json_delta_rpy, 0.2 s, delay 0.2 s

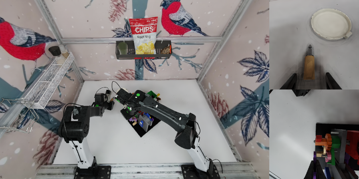R 291 103 158, 23 20 -95, 63 -78 -1, 5. L 475 264 21, 71 -22 -67, -30 -95 0, 50. Camera -51 62 798, 65 0 -76, -1 -100 -1

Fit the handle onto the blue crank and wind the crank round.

{"right": {"position": {"x": -0.5, "y": -0.5, "z": 0.0}, "grip": 0.00}, "left": {"position": {"x": 1.5, "y": -0.8, "z": 1.3}}}
